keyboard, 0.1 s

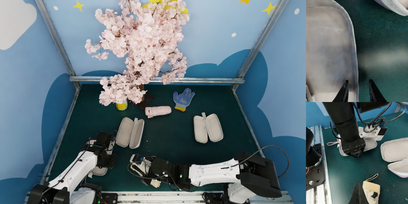R -60 768 242, -83 46 33, 37 0 93, 0. L -201 869 296, 6 98 18, 99 -3 -15, 30. Camera 891, 2 78 63, 100 -3 0

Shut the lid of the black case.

L> x1
